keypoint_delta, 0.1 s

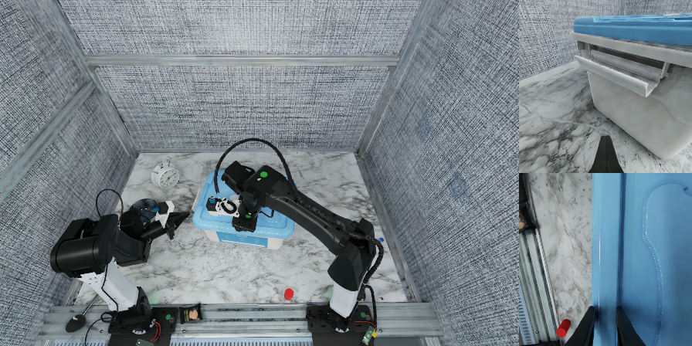R -61 667 350, -31 95 2, 14 2 99, 20. L -271 779 454, 78 14 61, 61 2 -79, 0. Camera 877, 0 77 64, 100 0 0

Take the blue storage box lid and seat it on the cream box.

R497508502499500526494498485 L500500500500500500500500500
